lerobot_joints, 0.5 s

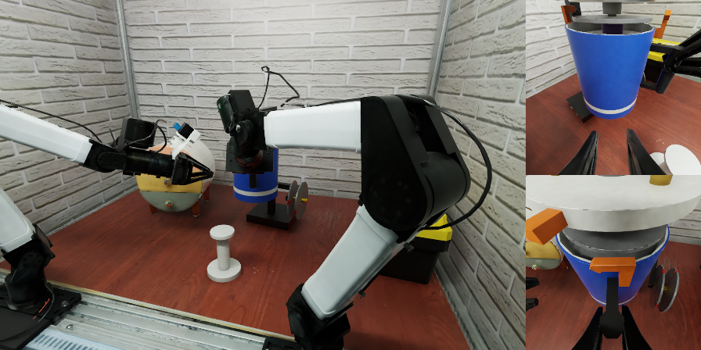R joints 50 64 56 -25 34 20, 287 -107 262, 86 19 -47, 21 -98 0, 18. L joints -35 72 41 14 18 5, 300 25 227, 56 -78 -28, -81 -59 1, 29. Camera -350 -300 462, 92 24 -32, 25 -97 0
{"right_j1.pos": 50.4, "right_j2.pos": 63.7, "right_j3.pos": 55.6, "right_j4.pos": -25.1, "right_j5.pos": 33.5, "right_j6.pos": 19.7, "right_grip.pos": 19, "left_j1.pos": -35.4, "left_j2.pos": 72.0, "left_j3.pos": 41.3, "left_j4.pos": 14.3, "left_j5.pos": 17.5, "left_j6.pos": 5.3, "left_grip.pos": 32}

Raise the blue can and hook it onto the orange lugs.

{"right_j1.pos": 50.7, "right_j2.pos": 64.5, "right_j3.pos": 62.8, "right_j4.pos": -33.0, "right_j5.pos": 33.9, "right_j6.pos": 19.7, "right_grip.pos": 0, "left_j1.pos": -35.4, "left_j2.pos": 72.0, "left_j3.pos": 41.3, "left_j4.pos": 14.3, "left_j5.pos": 17.5, "left_j6.pos": 5.3, "left_grip.pos": 33}
